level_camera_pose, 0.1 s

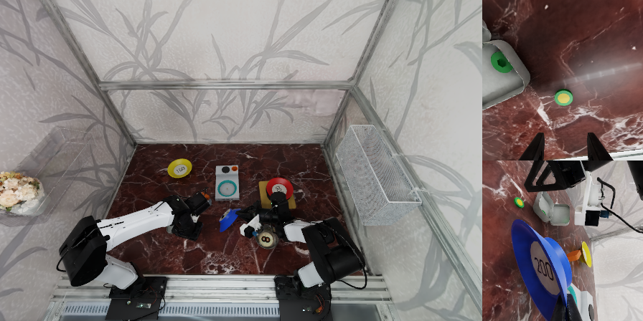R -16 793 358, -94 26 21, -13 -86 49, 3. L -209 839 284, -1 100 -1, 97 1 -26, 38. Camera 905, -1 78 63, 100 1 0
R496698340406526521487414549003 L448710321499600499597501474038

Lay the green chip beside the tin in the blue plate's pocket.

R498697342402513516490403520000
